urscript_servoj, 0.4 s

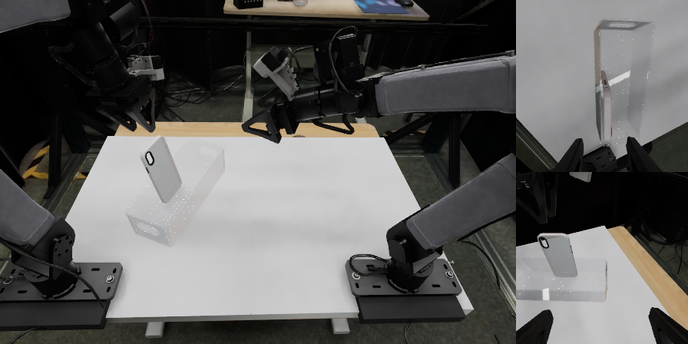R joints 30 73 43 0 -35 -19, 269 -40 197, 32 85 -42, 93 -36 -1, 91. L joints -20 83 79 -79 13 1, 236 186 192, 3 -24 -97, -38 -90 21, 43. Camera -263 -19 556, 71 -4 -70, -3 -100 3
servoj([0.5176, 1.2781, 0.7468, -0.0026, -0.6109, -0.3325]) # right
rq_move(2) # right
servoj([-0.3517, 1.4412, 1.3757, -1.3794, 0.2342, 0.0201]) # left
rq_move(137) # left

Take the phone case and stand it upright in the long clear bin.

rq_move(1) # right
servoj([-0.3520, 1.4392, 1.4060, -1.4164, 0.2439, 0.0250]) # left
rq_move(134) # left
